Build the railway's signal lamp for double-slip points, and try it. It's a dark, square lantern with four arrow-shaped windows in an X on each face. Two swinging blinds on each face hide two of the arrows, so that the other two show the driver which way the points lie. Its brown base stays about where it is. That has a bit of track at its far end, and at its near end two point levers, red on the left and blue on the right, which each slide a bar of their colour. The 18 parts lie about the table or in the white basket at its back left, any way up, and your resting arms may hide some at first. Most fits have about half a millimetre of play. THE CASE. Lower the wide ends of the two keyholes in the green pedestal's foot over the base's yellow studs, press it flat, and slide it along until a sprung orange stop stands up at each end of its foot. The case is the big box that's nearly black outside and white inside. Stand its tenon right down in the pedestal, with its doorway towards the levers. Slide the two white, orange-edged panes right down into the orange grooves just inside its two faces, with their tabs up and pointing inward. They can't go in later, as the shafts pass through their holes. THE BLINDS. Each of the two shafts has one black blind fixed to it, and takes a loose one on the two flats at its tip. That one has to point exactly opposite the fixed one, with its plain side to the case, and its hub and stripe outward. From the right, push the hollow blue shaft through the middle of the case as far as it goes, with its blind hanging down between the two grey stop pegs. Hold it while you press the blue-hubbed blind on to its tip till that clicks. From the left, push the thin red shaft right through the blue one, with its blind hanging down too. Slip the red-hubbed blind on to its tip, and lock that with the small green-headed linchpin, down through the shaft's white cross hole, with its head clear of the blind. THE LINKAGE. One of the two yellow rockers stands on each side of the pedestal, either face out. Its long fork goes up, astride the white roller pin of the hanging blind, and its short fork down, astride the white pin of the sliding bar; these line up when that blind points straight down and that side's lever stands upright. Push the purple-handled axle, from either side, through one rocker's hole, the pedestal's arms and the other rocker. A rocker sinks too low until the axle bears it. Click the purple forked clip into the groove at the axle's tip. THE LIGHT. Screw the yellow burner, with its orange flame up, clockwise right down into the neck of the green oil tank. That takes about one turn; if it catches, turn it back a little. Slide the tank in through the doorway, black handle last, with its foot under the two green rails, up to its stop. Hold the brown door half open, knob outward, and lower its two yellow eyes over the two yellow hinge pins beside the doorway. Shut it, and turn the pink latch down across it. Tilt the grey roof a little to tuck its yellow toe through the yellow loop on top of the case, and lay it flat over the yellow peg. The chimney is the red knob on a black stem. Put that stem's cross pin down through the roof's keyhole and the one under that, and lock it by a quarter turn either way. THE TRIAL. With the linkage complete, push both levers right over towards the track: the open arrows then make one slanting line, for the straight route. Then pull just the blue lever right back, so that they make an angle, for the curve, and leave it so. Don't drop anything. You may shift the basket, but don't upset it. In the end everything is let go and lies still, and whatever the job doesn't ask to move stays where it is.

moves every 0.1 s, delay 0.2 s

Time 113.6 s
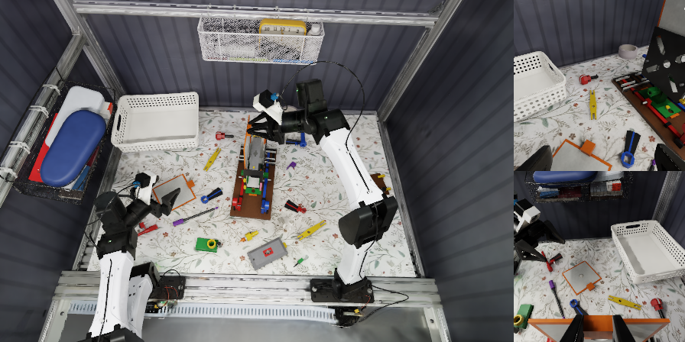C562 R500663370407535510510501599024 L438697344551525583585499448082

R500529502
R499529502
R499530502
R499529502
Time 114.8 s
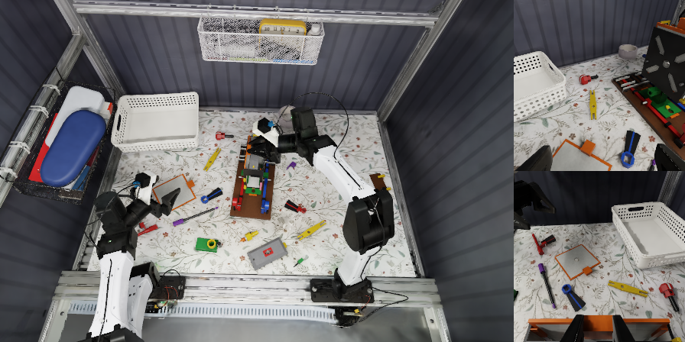C562 R500687370407535510510499599024 L438697344551525583585499448082

R500510501497501499490
R500508501497501499490
R501510501496502499490
R502513501495502498490
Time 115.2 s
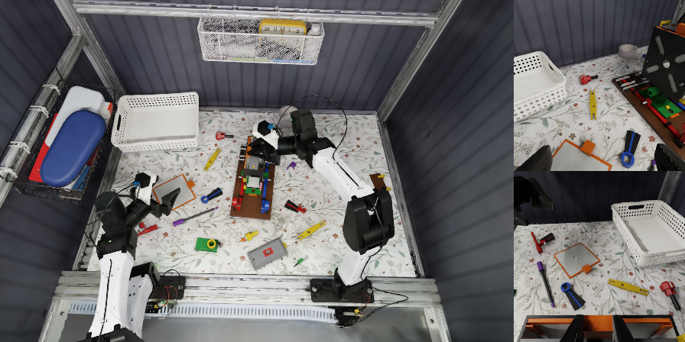C562 R500688370407535510511499599024 L438697344551525583585499448082

R501512501495502498490
R501511500495502497490
R501511500495502497490
R502512501495502497490
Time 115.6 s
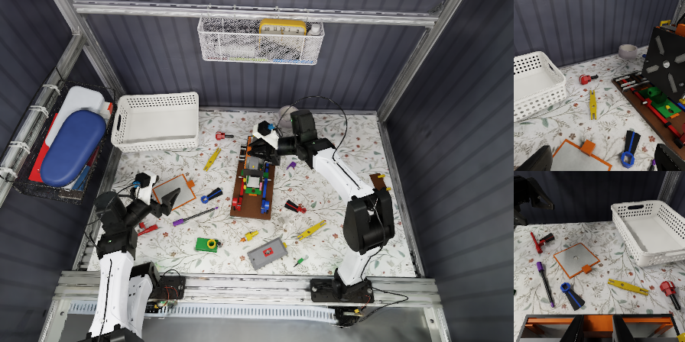C562 R500689370407535511511499599024 L438697344551525583585499448082

R502512501495502498490
R502511501495502498490
R502511501495501498490
R501511500495501497490
R501511500495501497490
R501511500496501498490
R501510501496501498490
R501509500496501498490
R500509500496501498490
R500509500496500498490
R501508500496500498490
R501508500497500498490
R501508499497500499490
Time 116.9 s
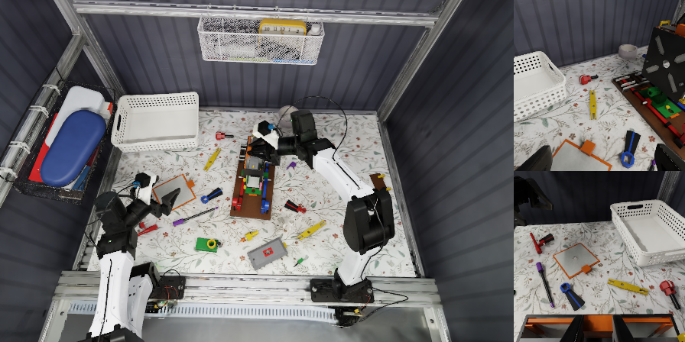C562 R500689370407535511511500599024 L438697344551525583585499448082

R500508498497500499490
R500508499497500499490
R501504500499500499490
R503500501500500500490
R502500501500500500520
R501500500500500500520
R501500500500500500518
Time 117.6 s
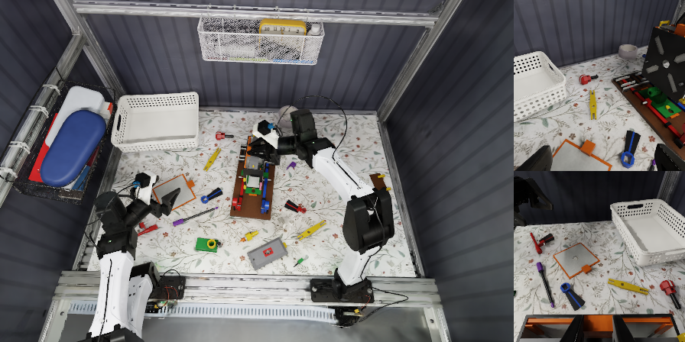C562 R500689370407535511511500599024 L438697344551525583585499448082

R499494502503499502500
R499494502503499502500
R499494502504499502500
R499494502504499502500
R499494502503499502500
R499495502503499502500
R499495502503499501500
R500495501
R500496501
R500496501
R499496501
R499496501
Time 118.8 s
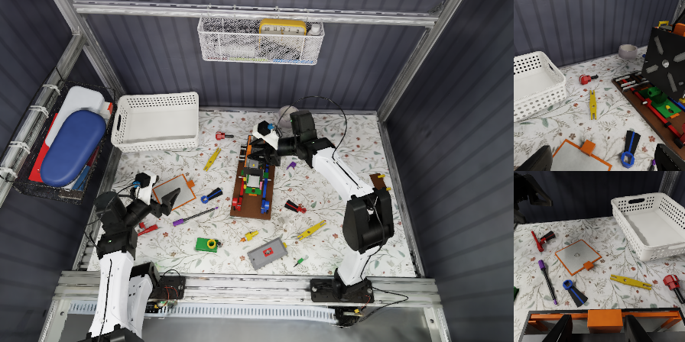C562 R500690369408537510512503599042 L438697344551525583585499448082

R499496501
R499496501
R500496501
R500496501
